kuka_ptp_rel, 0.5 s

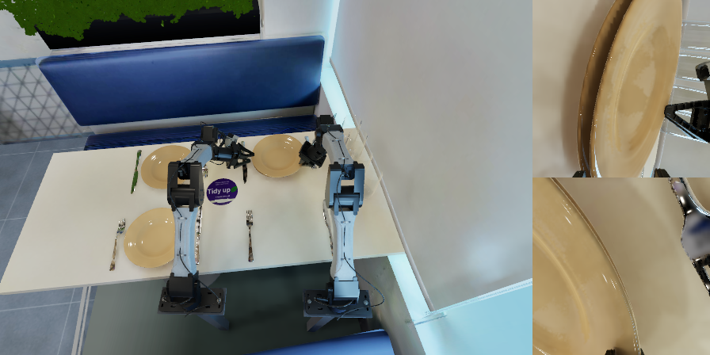R joints 2 142 124 -61 -24 29, 521 -144 46, 17 41 -89, -38 -81 -45, 11. L joints -1 147 115 -31 62 -31, 547 71 48, 19 -89 -42, 11 -40 91, 40. Camera -164 -29 972, 55 3 -83, 2 -100 -2

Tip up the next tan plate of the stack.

R: PTP_REL {A1 0.09, A2 -0.14, A3 -1.24, A4 1.25, A5 -0.03, A6 0.07}
R: GRIP(4.3)
L: PTP_REL {A1 -0.03, A2 -0.03, A3 -0.03, A4 0.12, A5 -0.09, A6 0.05}
L: GRIP(41.5)
